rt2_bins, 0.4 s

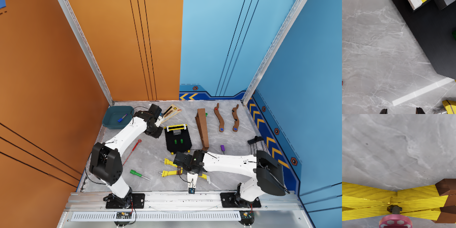R 142 -50 60, 23 0 -97, 11 99 3, 21. L 328 152 141, 24 -11 -97, -43 -91 -1, 26. Camera -129 51 876, 64 1 -76, 0 -100 -1

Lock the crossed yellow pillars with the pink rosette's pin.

0 128 128 128 128 128 128 255 128 128 128 128 128 128 186
